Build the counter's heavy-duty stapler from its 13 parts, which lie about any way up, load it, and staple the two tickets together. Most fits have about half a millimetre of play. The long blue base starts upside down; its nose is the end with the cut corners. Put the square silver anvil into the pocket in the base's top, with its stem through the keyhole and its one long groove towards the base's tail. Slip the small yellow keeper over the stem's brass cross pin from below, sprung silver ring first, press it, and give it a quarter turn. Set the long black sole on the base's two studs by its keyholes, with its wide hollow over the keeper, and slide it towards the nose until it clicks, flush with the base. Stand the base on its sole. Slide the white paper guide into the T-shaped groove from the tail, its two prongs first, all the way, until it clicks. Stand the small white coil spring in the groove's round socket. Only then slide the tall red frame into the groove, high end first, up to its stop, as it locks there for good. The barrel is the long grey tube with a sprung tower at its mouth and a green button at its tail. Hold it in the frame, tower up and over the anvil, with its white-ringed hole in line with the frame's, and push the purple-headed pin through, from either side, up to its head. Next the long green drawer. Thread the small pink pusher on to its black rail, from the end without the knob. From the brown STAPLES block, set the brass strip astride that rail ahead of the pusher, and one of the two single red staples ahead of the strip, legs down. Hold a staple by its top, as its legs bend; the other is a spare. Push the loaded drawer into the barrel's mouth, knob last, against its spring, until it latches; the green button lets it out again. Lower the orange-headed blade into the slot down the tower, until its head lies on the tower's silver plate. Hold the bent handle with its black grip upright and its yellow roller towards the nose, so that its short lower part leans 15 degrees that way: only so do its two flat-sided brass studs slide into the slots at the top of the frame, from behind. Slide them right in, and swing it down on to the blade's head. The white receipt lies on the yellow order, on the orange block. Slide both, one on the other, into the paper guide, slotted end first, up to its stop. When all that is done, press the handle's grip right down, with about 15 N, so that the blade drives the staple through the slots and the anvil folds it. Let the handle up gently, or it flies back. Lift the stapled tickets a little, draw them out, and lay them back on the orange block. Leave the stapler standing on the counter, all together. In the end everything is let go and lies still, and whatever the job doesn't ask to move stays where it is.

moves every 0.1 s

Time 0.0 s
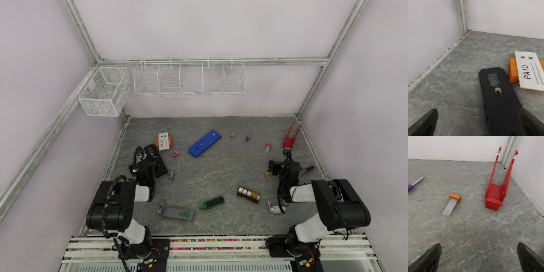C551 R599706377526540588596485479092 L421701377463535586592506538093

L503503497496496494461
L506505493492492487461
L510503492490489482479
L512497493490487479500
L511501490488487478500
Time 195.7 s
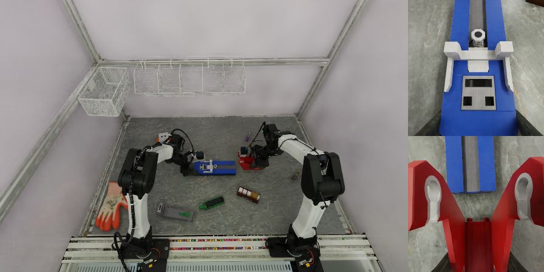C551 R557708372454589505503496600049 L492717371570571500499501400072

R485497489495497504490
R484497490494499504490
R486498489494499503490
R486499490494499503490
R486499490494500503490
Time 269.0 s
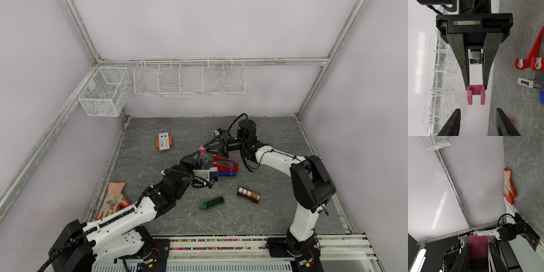C551 R499663365401508487511597477023 L495661355542519589508597476041

L493495487492498496500
L498495489486499493500
L503489491481500490500
R503507494505502498490 L505490490479500487500
R505515488511504497490 L505498487476501486500
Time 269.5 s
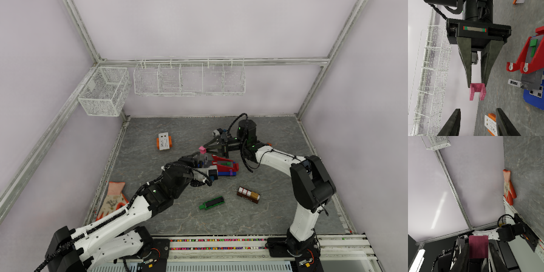C551 R499664365401509488511597479023 L495659352544530584515590460041

R512523479516506494490 L502513483474501487500
R517524471521507492490 L500519480473501487500
R518519468525506492490 L499521478474501486500
R517517469528504491490 L497520477475500485500
R517520471528503490490 L496521476476500484500
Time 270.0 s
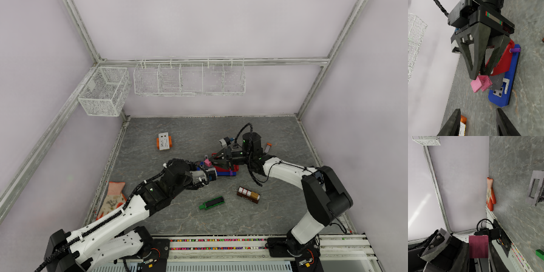C551 R506674355402521499521598500023 L496667345552548571525571434041

R517524473528503489490 L496526475476501484500
R518525473527502488490 L494536473476501485493
R517524474526501487490 L493542471475501486493
R513516482520500490490 L496531477481501489495
R512515483519500490490 L497528478483501489500
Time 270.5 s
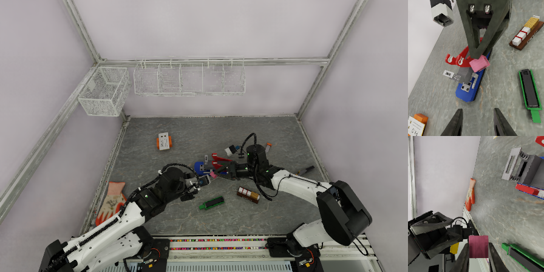C551 R511682346406534508535590527023 L493679336560557556533547418036

R513517482518499490490 L497529478483502488500
R512517481515499491490 L496528481485501490500
R512516481515498490490 L497527481486501489500
R512516482516498490490 L499526480486502488500
R512516482515498490490 L498526481487501488500
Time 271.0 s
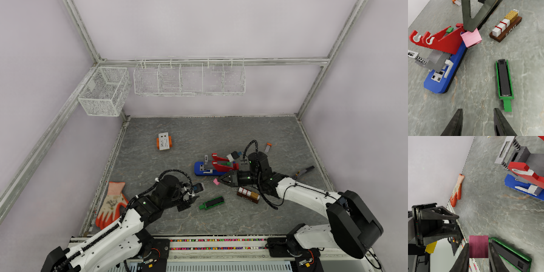C551 R515688340411543514544578544023 L490693328565562544535526410036

R513517481516498489490 L498528480486502488500
R513518481517498488490 L499528480487502488500
R513517482515498489490 L500524482489502489500
R514519482516497488490 L499524483490501490500
R516521481518496486490 L498522486491501491500
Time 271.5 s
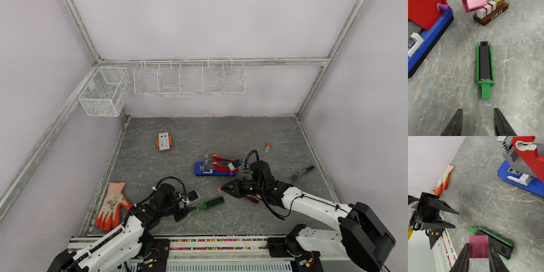C551 R519693333417551520552561559023 L487707320570563532536507407036

R517523478519495484490 L502518491494500493500
R518524478520495483490 L507514496497501494500
R519524480520495483490 L512507500500501495500
R520525481520495482490 L514506501501502496500
R519525482520495482490 L511500501502502496500
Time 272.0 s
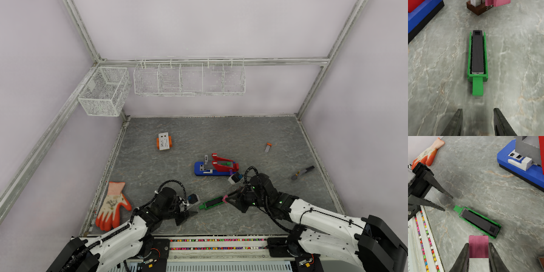C551 R524700324425561527555534577023 L489714318572563527535500406036

R518522484518495484490 L507497504503500496500
R516519489514497486490 L503496504503499497500
R515516492512498488490 L502497502502499498500
R512514493510498490490
R511513492509498491490
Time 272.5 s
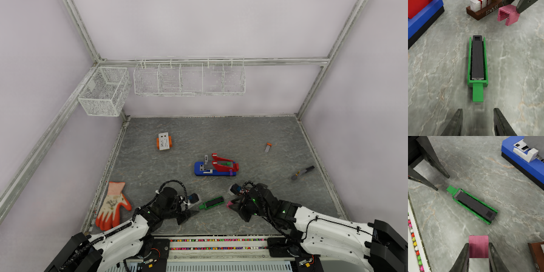C551 R527705319433567533552511584023 L490713319574561528535500406036

R511513493508498492490
R510511494506499494490
R508510494505499495490
R506509492504499496490
R505508492503499497490
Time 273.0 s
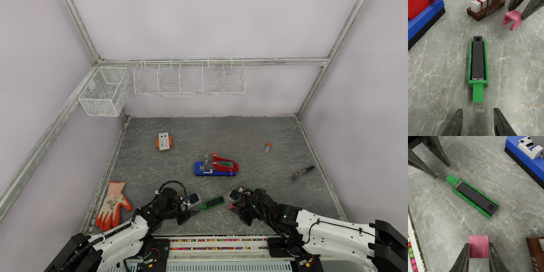C551 R529707317436568535550502587023 L490713319574561529536501407035

R505507495
R505506498
R505505498
R504505498
R504505497
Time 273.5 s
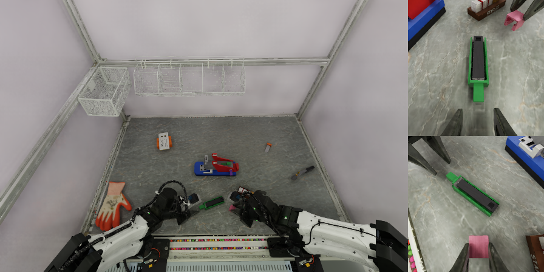C551 R530708316437569536549499587023 L490713319574561529536501407035

R503504498
R501502499
hold
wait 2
L505502503501500499500
L510503505
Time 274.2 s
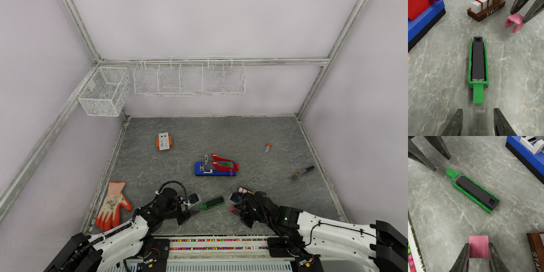C551 R530709316438569536549499587023 L490713319574560529536501407035

L511503507502499499500
L511503508
L510498510503498497500
L510497510503498497500
L509500507502499498500
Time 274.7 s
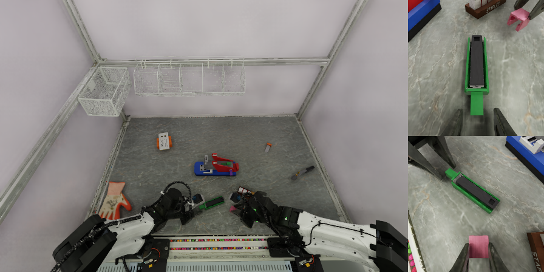C551 R530709316438569536550499587023 L494717320574561528535501406035

L509501505
L508503505501500499500
L505500505
L504498505
L503496504
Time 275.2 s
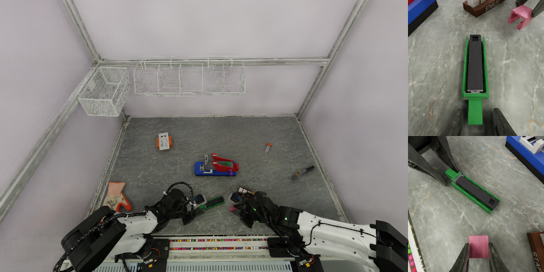C551 R530709316438569536550499587023 L495718320574562528535501406035

L503497504
L502498503
L502498503
L502499502
L502499502
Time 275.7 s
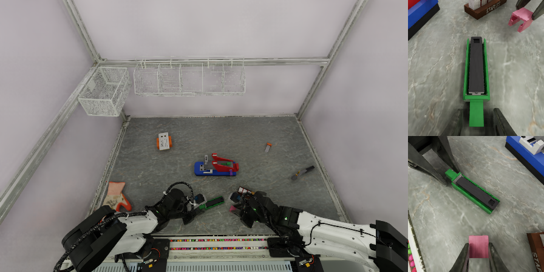C551 R530709316437569536550499587023 L496718321574561528535501406035

L501498502
L501497502
L501497502
L501497502
L501497502
L501497502
L501498502
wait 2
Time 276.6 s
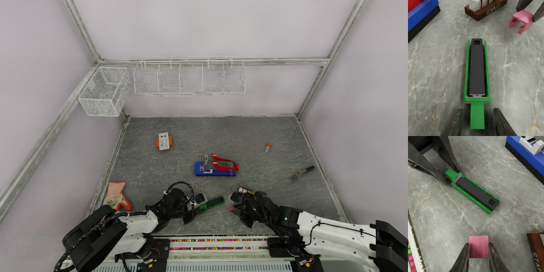C551 R530709316437569536550499587023 L496718321574561529535501406035

hold
L500500499500500500464
L500500499500500500464
L500500499500500500485
L500500500500500500487
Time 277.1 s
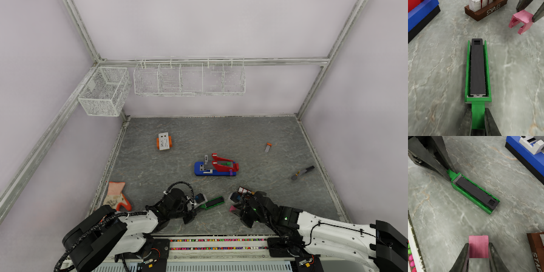C551 R530709316437569536550499587023 L496718321574561529535501406013

L500500500500500500487
L500500500500500500487
L499494499499500501490
L497487498498499501490
L498484499499508501490
L498487499498517502490
L497497500496524503490
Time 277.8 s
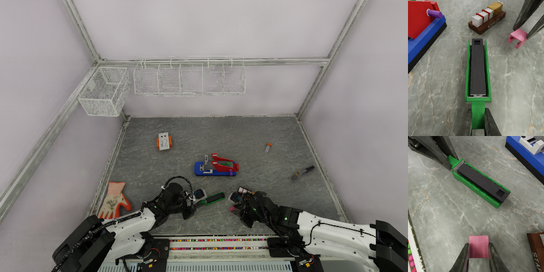C551 R530709316437569536550499587023 L496710325576559527531504405013

L498500497496530503490
L501501496496533501490
L502499496497535499490
L502499497497535497490
L501500496496534497490
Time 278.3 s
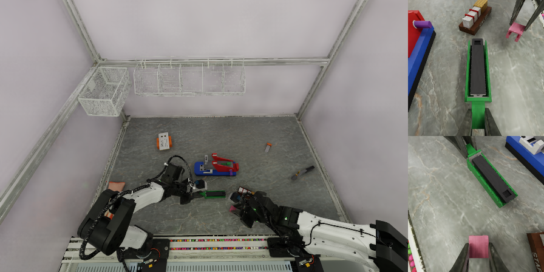C551 R530709316437569536550499587023 L497709334578563503500505400013

L499504494495533498490
L497507492494532499490
L495509488493532498490
L494509485491531498490
L495509480490528497490
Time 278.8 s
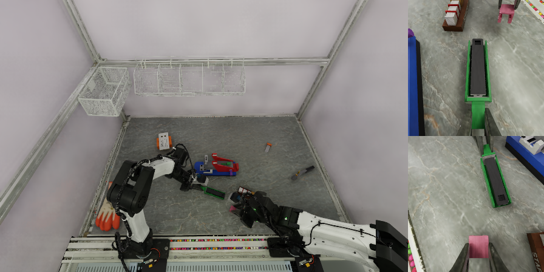C551 R530709316437569536550499587023 L497712341572566478464508407014

L497508477490523497490
L497504474489516497490
L497504475489509497490
L498505478489505497490
L498506481490502497490
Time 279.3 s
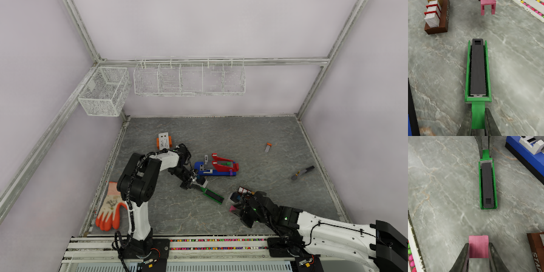C551 R530709316437569536550499587023 L497715341568566468450510414013

L499508480488501498490
L499509480488501498490
L498510480487500498490
L498509480488500499490
L497508480489500500490
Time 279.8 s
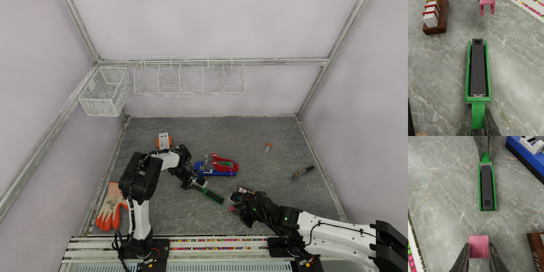C551 R530709316437569536550499587023 L498716340569564466449510414014

L496508480489501500490
L496507481489500500490
L496507480489501500490
L496507480489500501490
L496507482489500501490
L496505485492500502490
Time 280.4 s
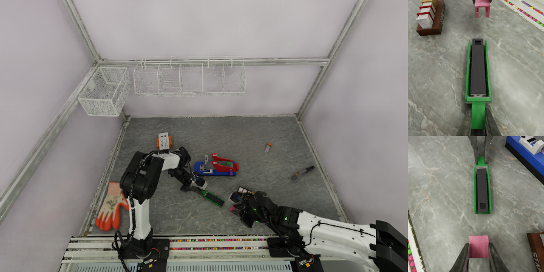C551 R530709316437569536550499587023 L497717337570561463450505414014

L497503491495501502490
L497501495498501502490
L498501498
hold
hold
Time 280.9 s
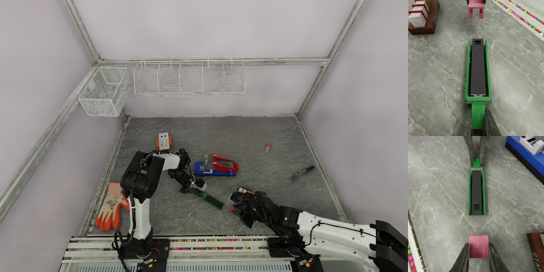C551 R530709316437569536550499587023 L497718335569560460449501414014

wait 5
R501506504501500502490
R501511508503501503490
R501510508503501503490
R495505509504501504490
R490500509504501505490
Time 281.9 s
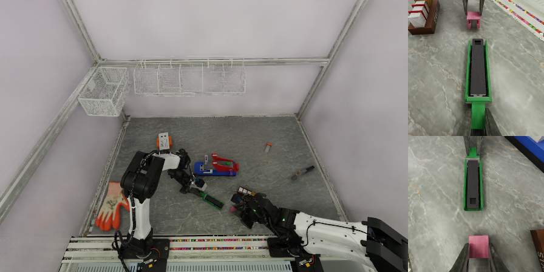C551 R531714316438569537550499586023 L497718335569560460449501414014

R490498509504501505490
R490496508503501504490
R489494507503501504490
R489494506502501504490
R489495505502501502490
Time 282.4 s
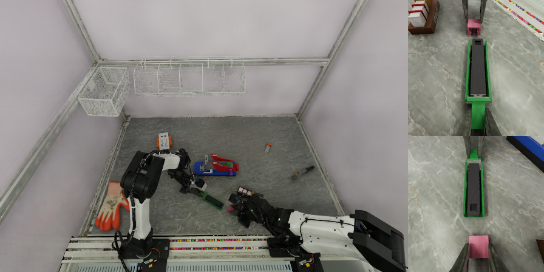C551 R529716317437568538550499587023 L497718335569561460449501414014

R489496504
R491497504501501501490
R494497504
R497497504
R498497503
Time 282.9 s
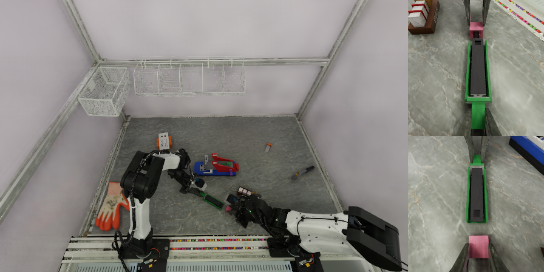C551 R526716318436566538549498587023 L497718335569561460449501414014

R498497503
R498497503
R498497503
R499497503
R499497502
hold
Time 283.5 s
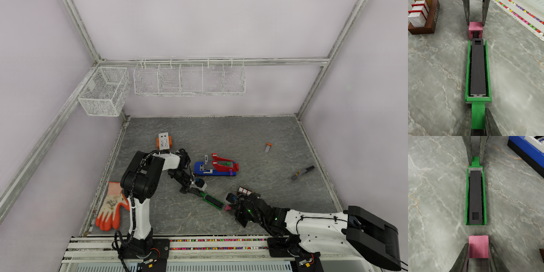C551 R526715318436566539550498586023 L497718335569561460449501414014

hold
hold
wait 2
R497498501
R495498502501500501490
R493499502
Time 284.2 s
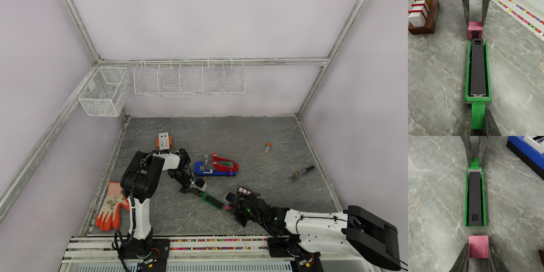C551 R525715319437567539551498586023 L497718335569561460449501414014

R493500501501500502490
R492499501
R491498501501500502490
R493498501
R495498501
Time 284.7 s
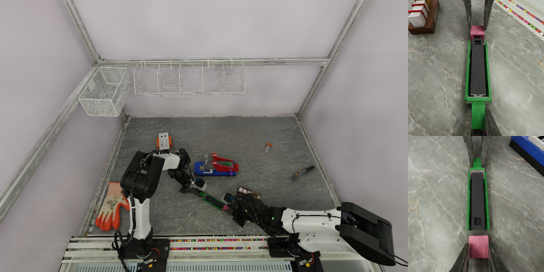C551 R524716319437567539551498586023 L497718335569561460449501414014

R497498501
R497498501
R497498501
R497498501
R498498501
hold
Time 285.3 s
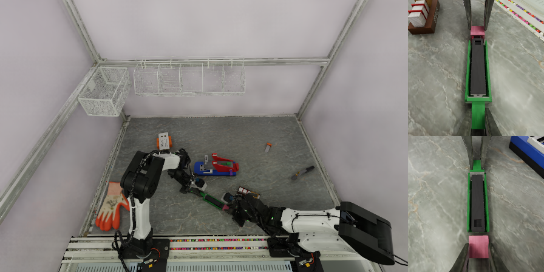C551 R523715319436566539551498586023 L497718335569561460449501414014

hold
hold
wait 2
R505502498
R510503496499498499490
R514503498499499499490
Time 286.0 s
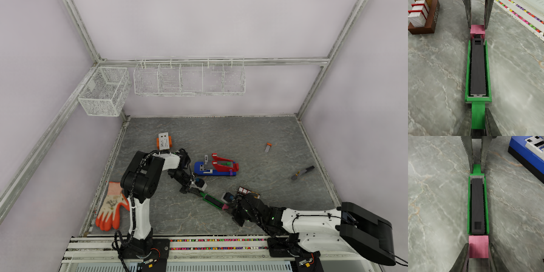C551 R523714319435564540551498586023 L497718335569561460449501414014

R517505498499499499490
R516511496499499497490
R513514493498498496490
R507512493498498496490
R502510494498498497490
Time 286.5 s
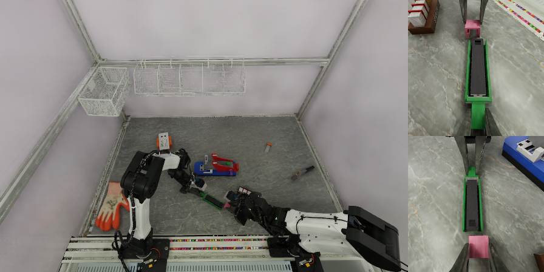C551 R525713320434563541552499585023 L497718335569561460449501414014

R500509495499499497490
R499508496499499497490
R496503497
R495501499
R493499500
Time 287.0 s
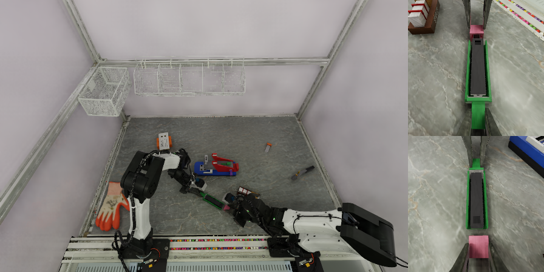C551 R524716319436566539551498586023 L497718335569561460449501414014

R495499501
R497499501
hold
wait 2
R505501498499499499490
R510503496
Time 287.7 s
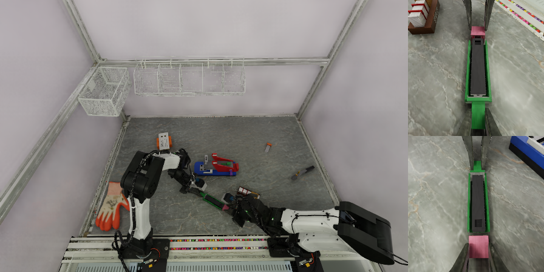C551 R523715319435565540551498586023 L497718335569561460449501414014

R513502498
R516503499
R516509497498499496490
R514514494498498495490
R508515492498498495490
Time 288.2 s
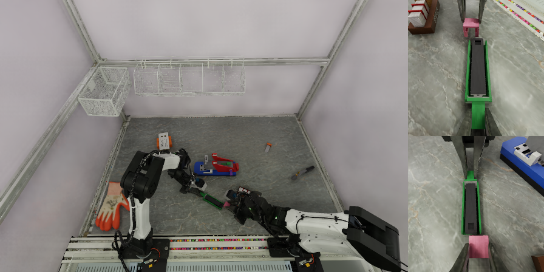C551 R524712321434562542553499585023 L497718335569561460449501414014

R505514493498498495490
R502512494498498496490
R500510494498498497490
R497506496
R495503497
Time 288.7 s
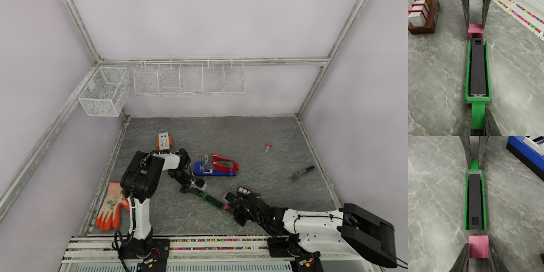C551 R524715319436566539551499586023 L497718335569561460449501414014

R494501498
R495499500
R498499501
hold
hold
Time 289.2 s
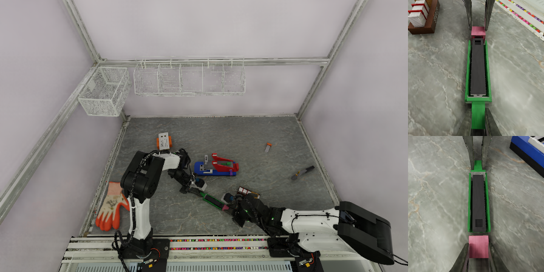C551 R523716319435566539551499586023 L497718335569561460449501414014

hold
R498499503
R497499504
R495498505
R495498505
R494498505
R492497505501499501490
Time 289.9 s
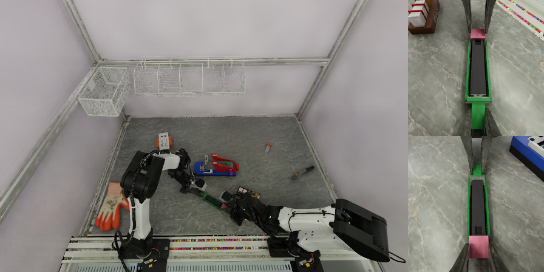C551 R521715320436566539551499586023 L497718335569561460449501414014

R494497504
R494497503
R493498502
R493498502
R495497502
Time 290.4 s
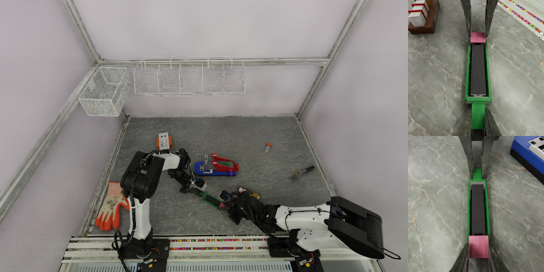C551 R519715321436566539551499586023 L497718335569561460449501414014

R498498502
R498498502
R498498501
R497498501
R497498501
R498498501
R498498500
R498498500
R498498500
R498498500
R498498501
R496498502
R493498503500499500490
R493499503
R493498503
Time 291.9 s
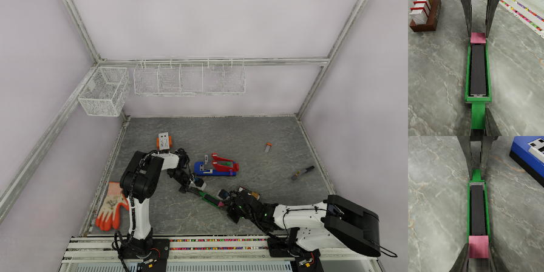C551 R518715322436566539551499586023 L496718336569561461450501413014

R492498503 L503500498
R492498502 L503500497
R493498501 L504500497
R495498500 L505500495
R496498500 L505500495
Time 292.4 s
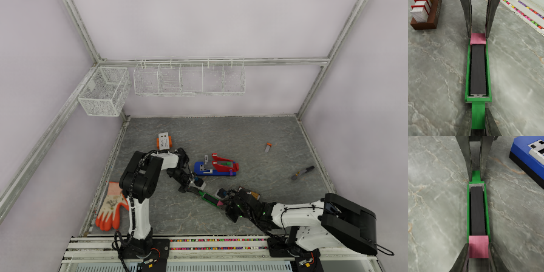C551 R517715323436566540552498586023 L495718337568562462450501413014

R497498500 L505500495
R497498500 L505500495
R497498500 L505500495
R497498500 L505500495
R497498500 L505500495
R497498500 L505500495
R497498500 L505500495
R497498499 L505500495
R497498499 L505500495
R497498499 L505500495
R499499500 L505500495
R500500500500500500490 L505500495
R500500499500500500514 L505500495
R499500499500499500506 L505500495
R500500499500500500505 L505500495
R503504498 L504500495
